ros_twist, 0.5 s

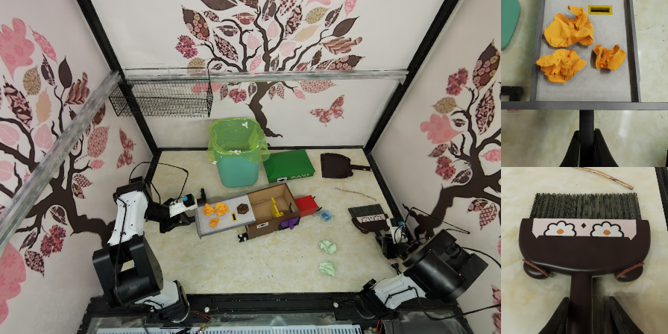R 232 -460 14, 75 12 -66, 15 -99 -1, 38. L 253 293 153, 15 -57 -81, -97 -26 0, 12. Camera -124 62 889, 64 0 -76, -2 -100 -1

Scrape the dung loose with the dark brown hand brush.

right_twist: {linear: {x: 0.003, y: 0.000, z: 0.025}, angular: {x: 0.00, y: 0.00, z: 0.01}}
right_gripper: {position: 0.000}
left_twist: {linear: {x: -0.001, y: -0.001, z: 0.000}, angular: {x: 0.00, y: 0.00, z: 0.00}}
left_gripper: {position: 0.000}
